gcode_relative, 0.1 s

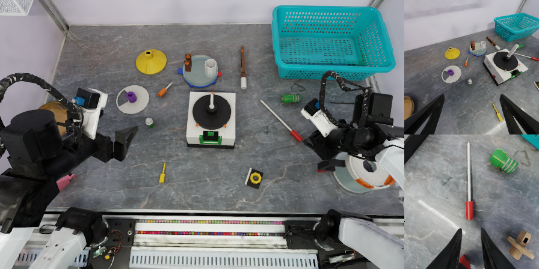R 255 -294 54, 38 26 -89, 58 -81 1, 31. L 236 218 205, 76 -37 -54, -44 -90 0, 95. Camera 5 -2 693, 38 3 -92, 1 -100 -3

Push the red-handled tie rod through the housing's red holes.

T1 G91 G1 X1.6 Y2.5 Z-5.1 A0.0 B0.4 C0.2 S30.3
